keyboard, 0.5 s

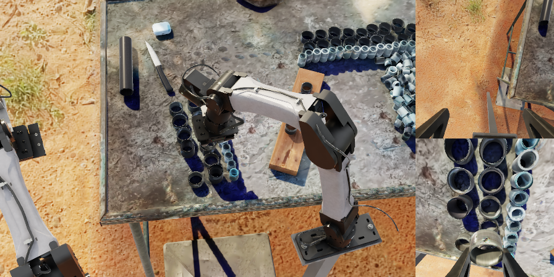R 10 1160 696, -12 99 8, 95 9 29, 37. L -403 959 550, -14 89 44, 95 0 31, 92. Camera 1255, 0 86 52, 100 0 0

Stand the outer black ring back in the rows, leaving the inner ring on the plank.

R> a36 f21 s14 k2 q1 l2 x8
